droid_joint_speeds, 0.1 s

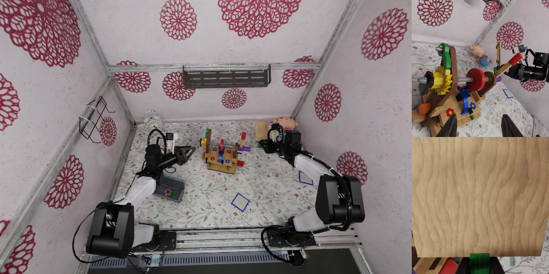R joints -3 88 52 -2 -28 4, 422 -245 167, 73 43 -53, 29 -90 -33, 16. L joints -8 75 35 29 47 -30, 339 130 242, 55 -83 -12, -63 -50 60, 43. Camera -133 65 891, 64 -1 -77, -3 -100 -1

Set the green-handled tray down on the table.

[0.09, -0.34, -0.39, 0.49, -0.17, 0.44, 1.00, -0.27, 0.06, -0.17, 0.42, 0.20, -0.24, 0.56]
